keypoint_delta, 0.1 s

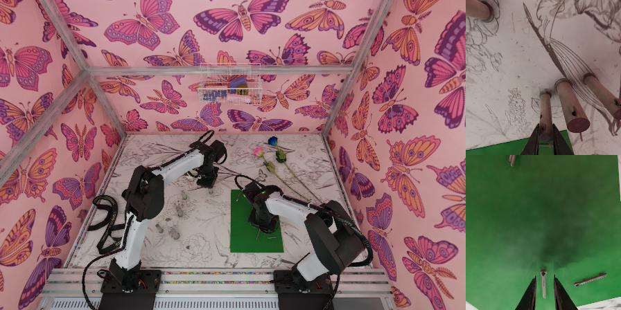R 110 854 315, 0 100 -1, 92 -1 -40, 18. L -107 817 489, 1 100 2, 30 -2 95, 13. Camera 882, 0 78 63, 100 1 0

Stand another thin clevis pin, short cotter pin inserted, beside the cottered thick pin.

R500500500496500502504500498 L497499497493501482501499507
